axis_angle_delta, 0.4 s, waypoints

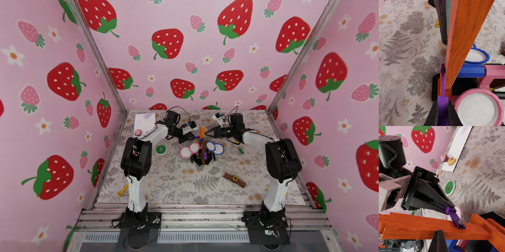R 410 -37 165, 12 95 -27, 43 -30 -85, 0. L 412 41 123, 8 -81 -59, -99 -10 1, 11. Camera -118 62 886, 63 0 -78, -1 -100 -1

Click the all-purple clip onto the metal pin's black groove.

right position: -0.1 -0.1 0.0; rotation: 0.42 -0.71 0.56 0.2
left position: 0.2 -0.8 0.2; rotation: 0.73 -0.38 0.56 1.0; gripper: 0.0
